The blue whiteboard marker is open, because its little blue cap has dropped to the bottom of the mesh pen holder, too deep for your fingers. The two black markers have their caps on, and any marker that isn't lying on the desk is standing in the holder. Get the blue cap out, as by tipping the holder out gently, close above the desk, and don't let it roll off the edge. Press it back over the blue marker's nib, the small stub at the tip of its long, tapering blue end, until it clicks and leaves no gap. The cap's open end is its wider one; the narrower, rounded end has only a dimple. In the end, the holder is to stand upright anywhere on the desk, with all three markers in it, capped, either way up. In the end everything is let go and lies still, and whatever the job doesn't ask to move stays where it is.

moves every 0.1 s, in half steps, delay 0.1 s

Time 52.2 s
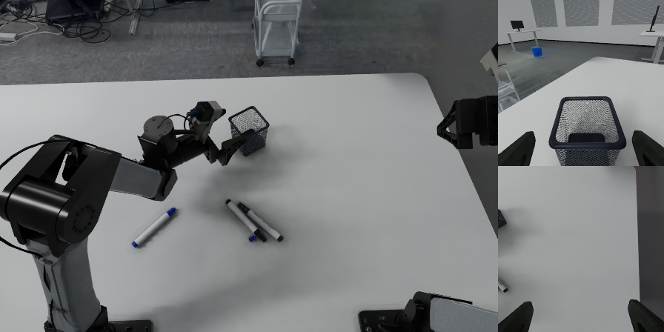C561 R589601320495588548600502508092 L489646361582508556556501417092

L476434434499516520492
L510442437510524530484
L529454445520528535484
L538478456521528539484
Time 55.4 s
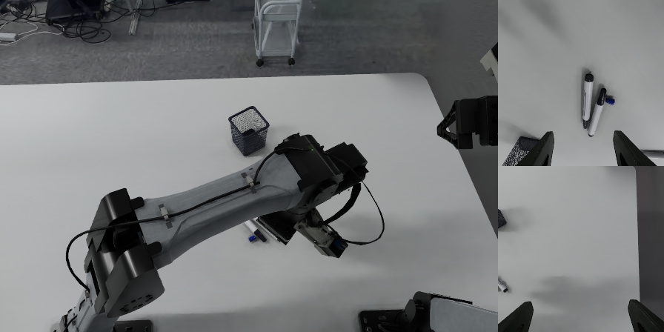C561 R589601320495588548600502508092 L519651302494599509437504422057

L493572491501506520500
L492574487499506520500
L492570483498506520500
L492562483498506518500
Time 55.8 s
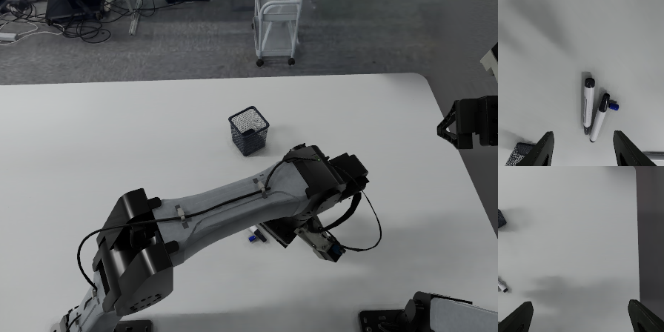C561 R589601320495588548600502508092 L519656302490599511436502423057

L492554485498506516500
L494548485498504514500
L494542487499504512500
L500530488499502508500
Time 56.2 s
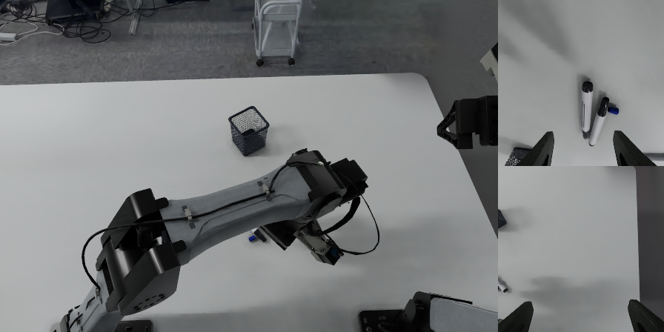C561 R589601320495588548600502508092 L518659302488599511435501424057

L501518488500500504500
L501516488
L501518490
L501518490
L501518490
L501518490
L501518490
L501516490
L499516492
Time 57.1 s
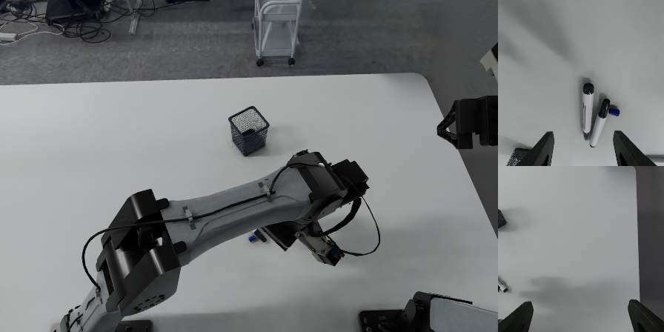C561 R589601320495588548600502508092 L519659301489599511435501424057

L497516496
L494516497
L494516497
L494516499
L496514500
L496514500
L496514500
L496514500
L496514500
L496514500
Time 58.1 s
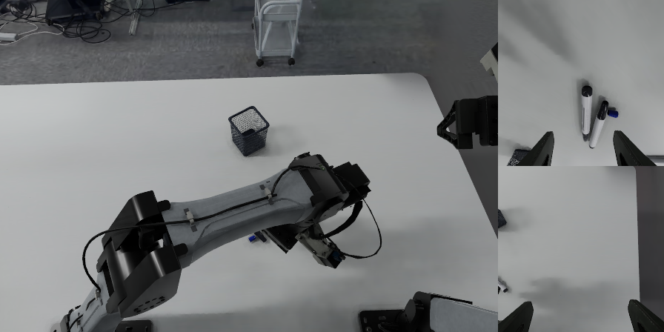C561 R589601320495588548600502508092 L519659301489599511435501424057

L496512498
L496508498
hold
hold
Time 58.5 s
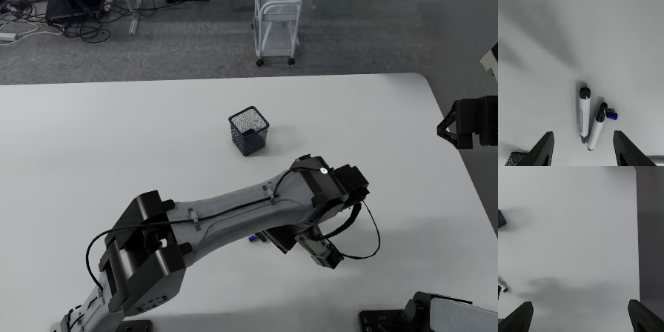C561 R589601320495588548600502508092 L519661301487599511435499424057

hold
hold
L502530498498498502485
L502556496496494503485
L499570492493492505492
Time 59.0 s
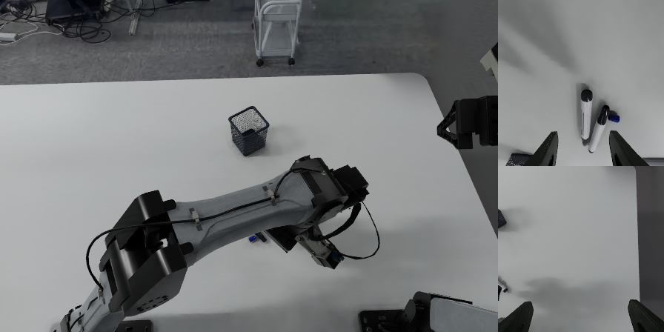C561 R589601320495588548600502508092 L519662301487599511435500424049

L495566491493492505500
L497550492496494503500
L499536494
L501530494
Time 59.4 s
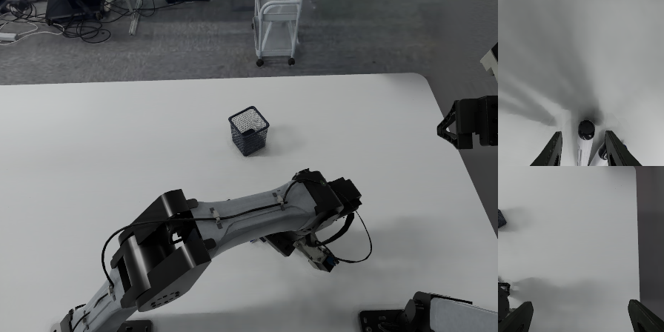C561 R589601320495588548600502508092 L518674301484598509438497422042

L499526494
L499524494
L497524492
L500512498496502498500
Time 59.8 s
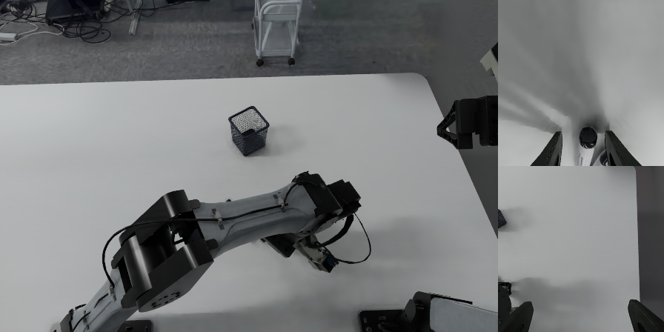C561 R589601320495588548600502508092 L519675301484598510438498421041

L504498502499504496500
L504498502
hold
hold
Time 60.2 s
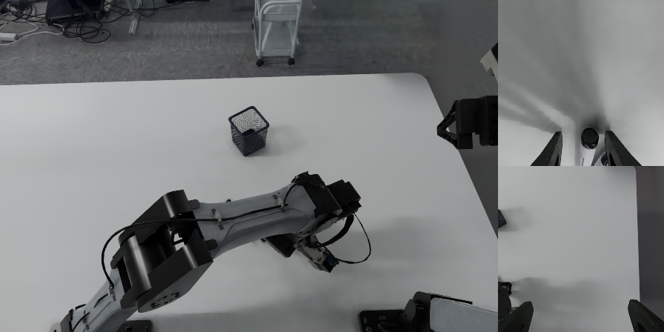C561 R589601320495588548600502508092 L519675301485598511438499421041

hold
L502500500498502498460
L502500500498502498460
L498500498496500500484
L498500498498500500488
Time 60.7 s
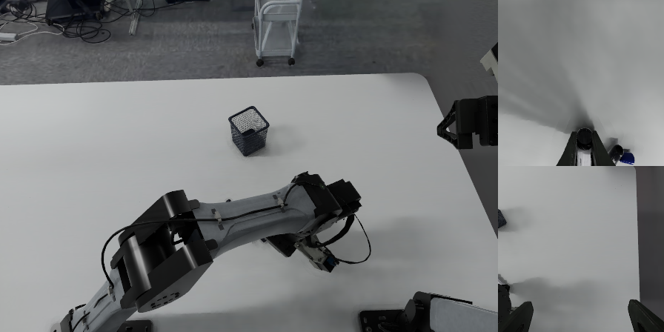C561 R589601320495588548600502508092 L519675301486598511438500422014

L498500498498500500488
L498500498498500500488
L502474500497500496490
L504450500497500492490
L512426503498500488490
L519402506498502484490
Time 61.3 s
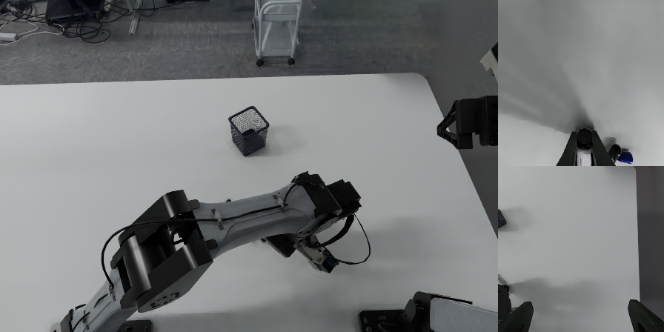C561 R589601320495588548600502508092 L519674301484598510437498422014

L525380529502488470490
L518372549505474460490
L503390559503464458490
L493410560501458460490
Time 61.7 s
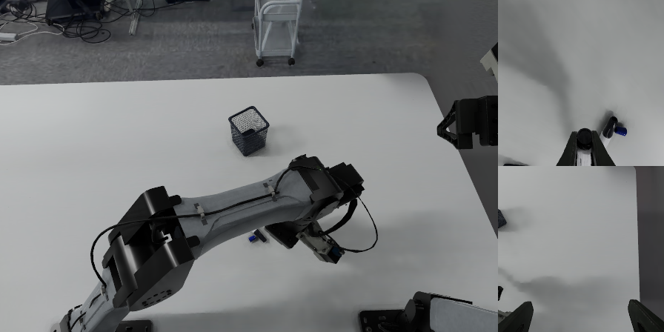C561 R589601320495588548600502508092 L520664304492599508441502419014

L493422558499458460490
L491428553499458462490
L492426551497460461490
L494422552497460459490
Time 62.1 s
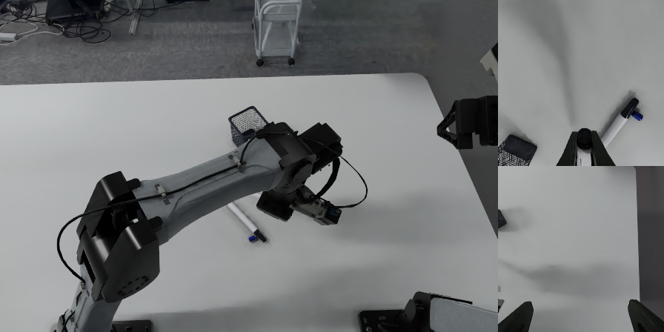C561 R589601320495588548600502508092 L518655315509599509460512409014

L493418554497460457490
L491418553498460455490
L491416555498460455490
L491414553498462455490
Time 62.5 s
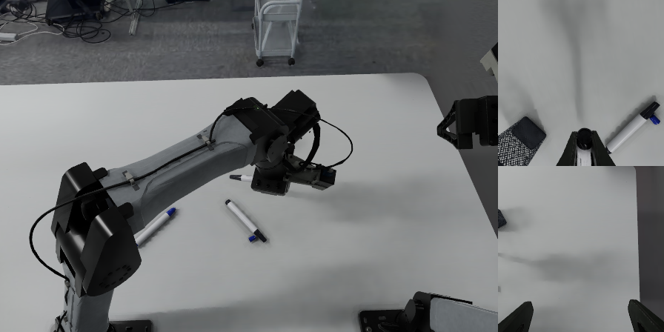C561 R589601320495588548600502508092 L517648325526596512481518403014

L491412553498464455490
L489412553496464455490
L487412555496464455490
L487410557496466453490
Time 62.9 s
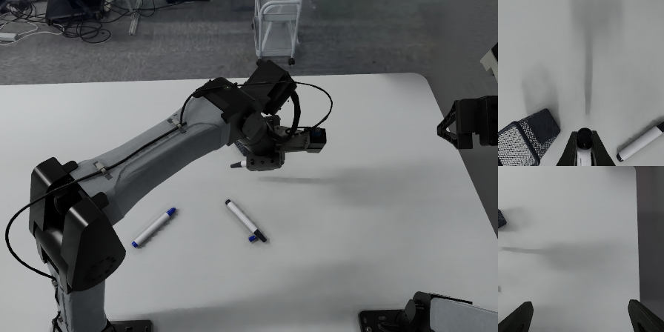C561 R589601320495588548600502508092 L516640336541589519503519402014

L489408557496466451490
L487404555496468451490
L489392559498468449490
L490380563502470450490
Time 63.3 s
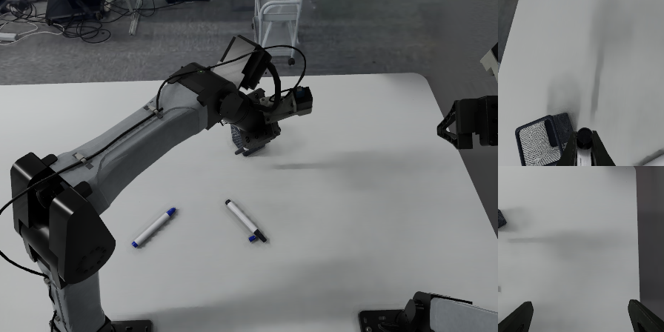C561 R589601320495588548600502508092 L514632348556579527524516404014

L491388569501472448490
L494392578501474448490
L495416552499482460490
L494422552497484461490
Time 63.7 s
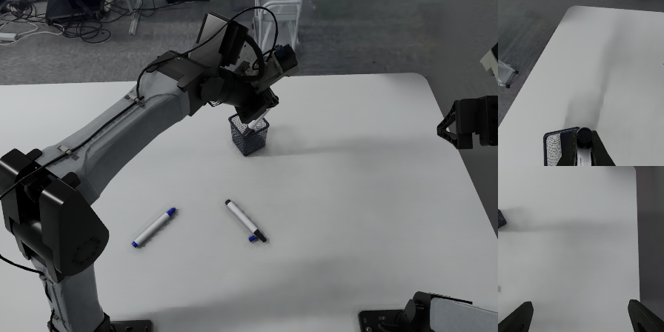C561 R589601320495588548600502508092 L512621360567564538541511409014

L493426558497482459490
L491458553496484465490
L487492537493486475490
L492522517490492483490
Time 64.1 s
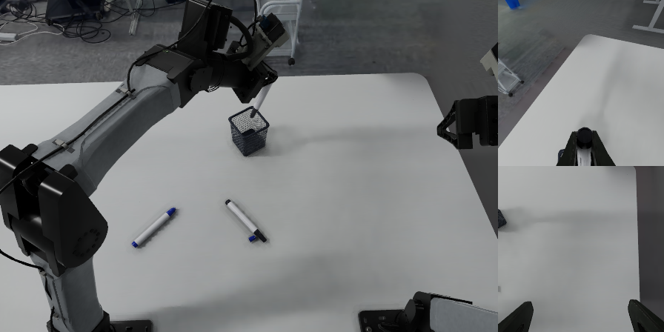C561 R589601320495588548600502508092 L512613369574550545549505413014

L491542507485494490490
L489532507487494492490
L489520511491494493490
L489514511495496493490
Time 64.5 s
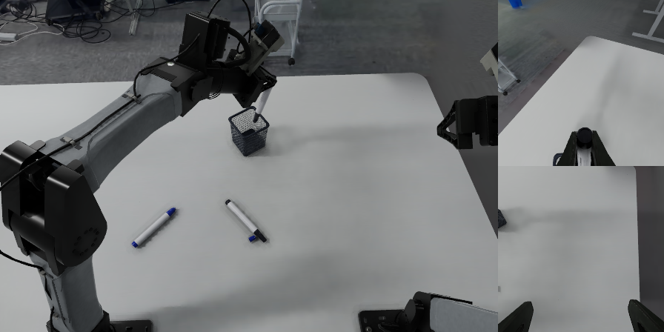C561 R589601320495588548600502508092 L511619370575548545552500414014

L489508509495498495490
L489504507494498497490
L491486505499496496490
L491470505500494496490
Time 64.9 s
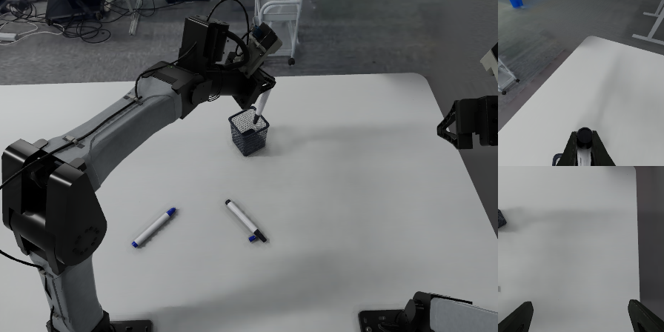C561 R589601320495588548600502508092 L511620370575548545552498415014

L491470505500494496490
L491470505502494496490
L491470505502496498490
L491472505
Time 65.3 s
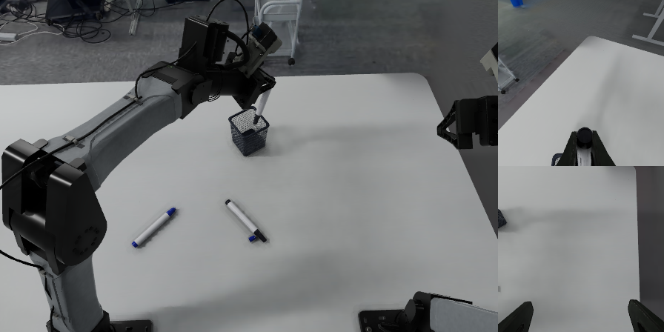C561 R589601320495588548600502508092 L511620370575548545553497415014

L491470505502496496490
L493466507504496497490
L493468507504496497490
L493468507504496497490
L491468507504496497490
L493468507504496497490
L493468507504496497490
L491468507504496497490
L493468507504496497490
L494478503507494495490
L494490499509492493490
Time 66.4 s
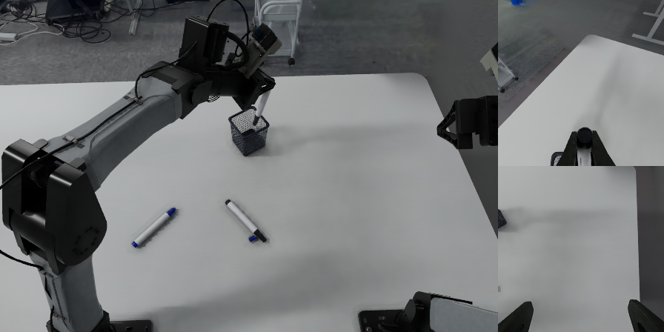C561 R589601320495588548600502508092 L511621370575548545553497415014

L489520493505492495490
L484530486502494496490
L478524485504496497490
L472516484506498497490
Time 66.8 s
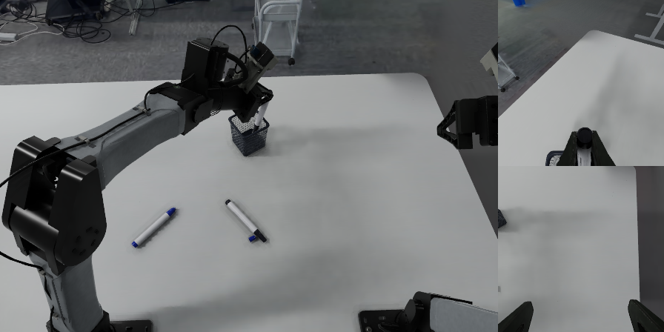C561 R589601320495588548600502508092 L510632370575547547554497416014

L470514486507498495490
L469514488507500495490
L474518495504500497490
L484518502502500498490
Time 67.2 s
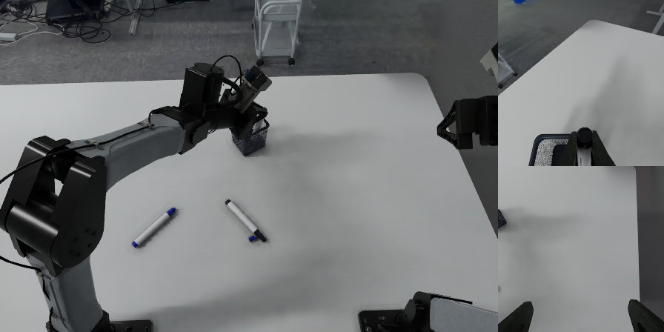C561 R589601320495588548600502508092 L507642367575548547554497416014

L494502501
L496500498
R474516497496496498464 L496498498500500500529
R448532494495490495464 L496500498498500502529
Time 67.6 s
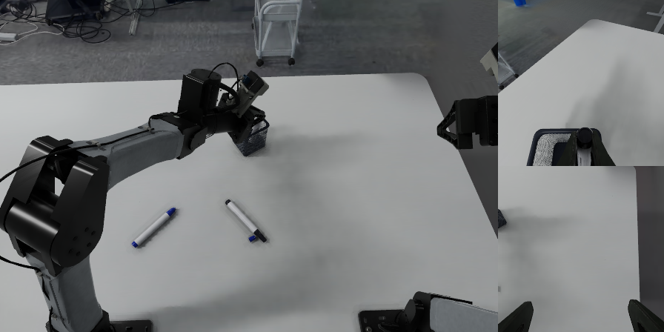C561 R588601320495588547600502508083 L507644366575546547554498416017

R431544489491488495483 L496498498498500500521
R455530490495496495500 L496494500
R463524493495500495500 L498494500
R460528497495498493500 L498492502
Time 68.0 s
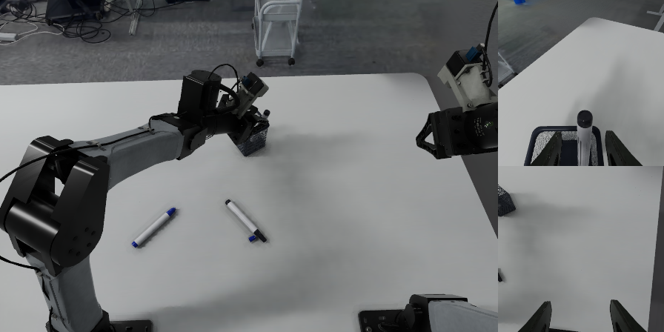C561 R578607319491591542599501517058 L506645366575547547554497416042

R448536497493494495500 L498492502
R448540497493494495500 L498492502
R442542497491494493500 L479472489502500498500
R434546498491492493500 L458452479
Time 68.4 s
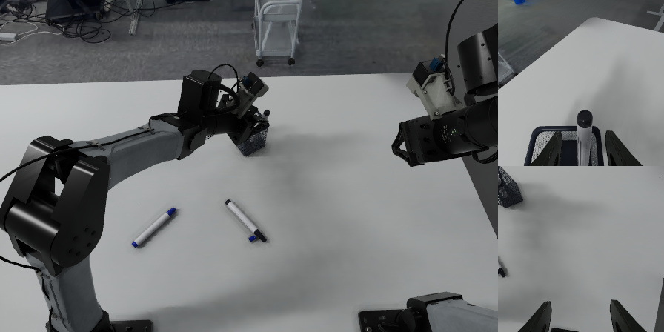C561 R569612319490592538597500524058 L506645366575547547554497416042

R430550497489492493500 L441430470506500497500
R456538498493498493500 L454414484513500494500
R454538498493498493500 L454418478513500494500
R446538499493496493500 L452442464506500497500
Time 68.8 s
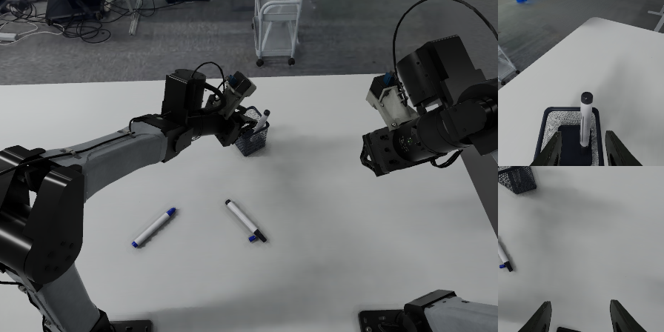C561 R558617318490594533595499531058 L499640362574547548555497417042

R432548497491490493500 L441454454504498499500
R452540498493496493500 L455454470506498499500
R449532502495496495500 L452458468508494499500
R439524506499494496500 L445468459506490501500
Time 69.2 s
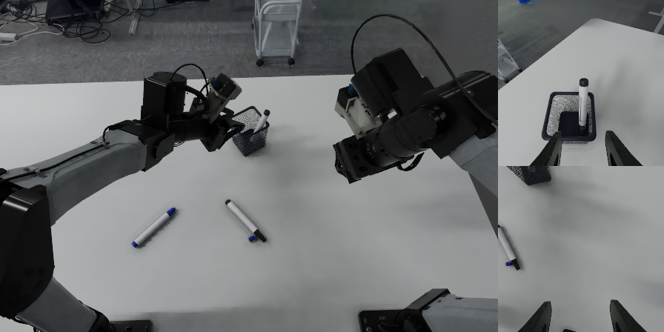C561 R548623317490595528593499538058 L492636356573547549556497418042

R422524508498490498500 L430474451506486503500
R442512509500494498500 L445468469508488503500
R444506509502494500500 L449472473506486503500
R441508507502494502500 L451480470502486502500
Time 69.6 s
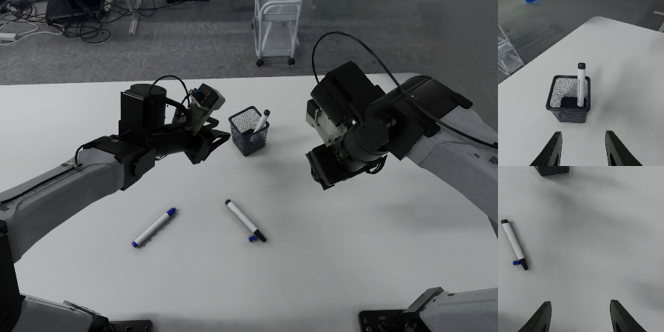C561 R538628317491597523590498544058 L484635349571547552560498420042

R427516503498490502500 L442484462500484502500
R426524499494490501500 L440478462500484500500
R419526500494488501500 L437478458502484500500
R415526501496486501500 L436482452502484502500
